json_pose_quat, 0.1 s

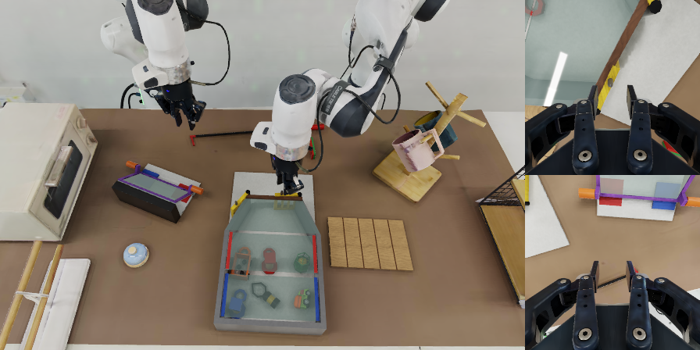R 409 -209 211, 0 0 -100, -33 -94 0, 35. L 559 63 124, -1 0 -100, -90 -43 1, 35. Camera 1060 -9 886, -58 1 -82, 1 100 1
{"right": {"position": [0.409, -0.209, 0.211], "rotation": [0.001, 0.986, -0.169, -0.001], "gripper": 0.035}, "left": {"position": [0.559, 0.063, 0.124], "rotation": [0.005, 0.844, -0.536, -0.005], "gripper": 0.035}}

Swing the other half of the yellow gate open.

{"right": {"position": [0.410, -0.209, 0.210], "rotation": [0.002, 0.986, -0.169, -0.001]}, "left": {"position": [0.562, 0.059, 0.106], "rotation": [-0.001, 0.847, -0.531, 0.001]}}
